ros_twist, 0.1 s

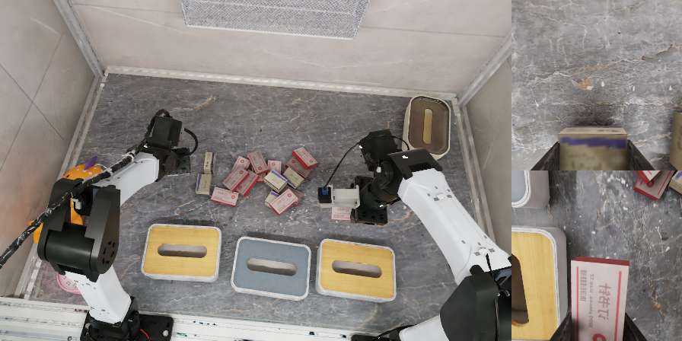R 287 -191 131, 0 14 -99, 100 -1 0, 40. L 424 272 39, 46 8 -88, 17 -98 0, 51. Camera -25 29 917, 45 2 -89, 9 -100 2

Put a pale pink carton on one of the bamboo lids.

right_twist: {linear: {x: 0.000, y: 0.000, z: 0.000}, angular: {x: 0.00, y: 0.00, z: 0.00}}
right_gripper: {position: 0.022}
left_twist: {linear: {x: -0.001, y: 0.001, z: -0.014}, angular: {x: 0.00, y: 0.00, z: 0.00}}
left_gripper: {position: 0.035}
